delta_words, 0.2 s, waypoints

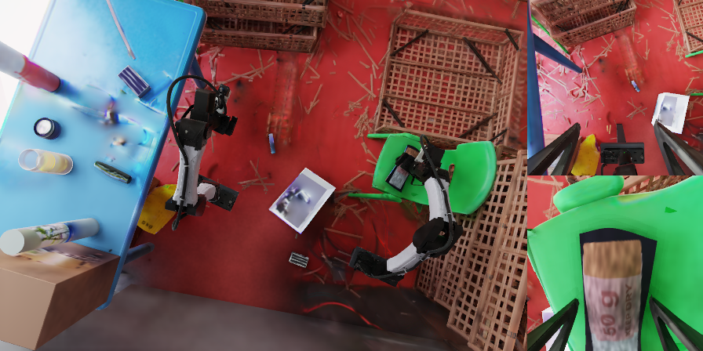R 641 1272 132, 9 96 25, 84 7 -54, 92. L -147 980 276, 21 88 42, 90 -1 -43, 92. Camera 1558, 0 100 7, 100 0 0

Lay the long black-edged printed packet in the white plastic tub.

R left 1 down 3 near 4 tipleft 1 L right 0
